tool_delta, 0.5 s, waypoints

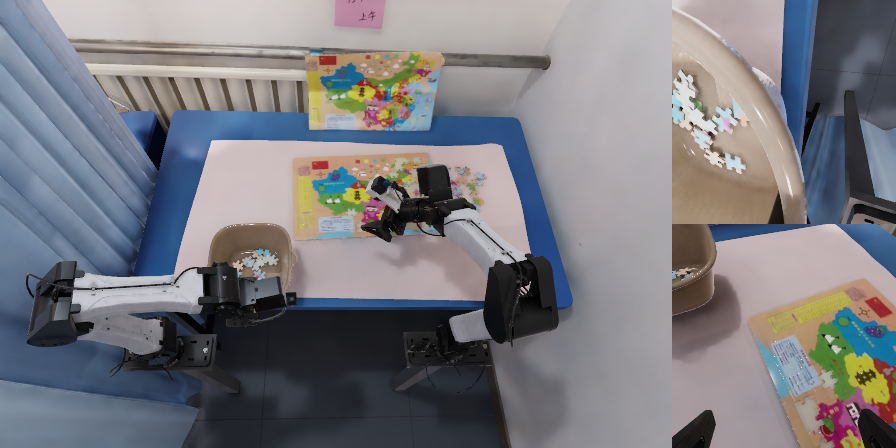R 108 822 498, -77 57 29, 35 -1 94, 94. L -186 874 282, -3 94 33, 5 34 -94, 3. Camera 981, 2 87 49, 100 -2 0

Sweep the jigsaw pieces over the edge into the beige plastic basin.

R496500503501499501501 L423377546502505514497
